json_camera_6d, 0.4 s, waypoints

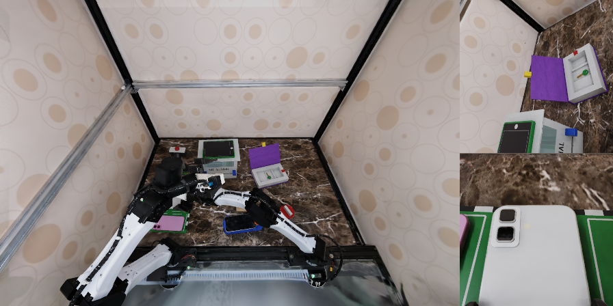R -278 255 892, -85 32 42, 2 -77 64, 71. L -50 74 621, 75 -20 62, 18 98 10, 94. Camera 887, 0 -64 -76
{"right": {"position": [-0.278, 0.255, 0.892], "rotation": [-0.529, -0.551, -0.646, 0.022, -0.770, 0.638], "gripper": 0.071}, "left": {"position": [-0.050, 0.074, 0.621], "rotation": [0.631, -0.040, -0.775, 0.182, 0.978, 0.098], "gripper": 0.094}}

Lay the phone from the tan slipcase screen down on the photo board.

{"right": {"position": [-0.278, 0.270, 0.899], "rotation": [-0.540, -0.542, -0.645, 0.004, -0.767, 0.641], "gripper": 0.061}, "left": {"position": [-0.050, 0.073, 0.616], "rotation": [0.622, -0.030, -0.782, 0.168, 0.981, 0.096], "gripper": 0.095}}
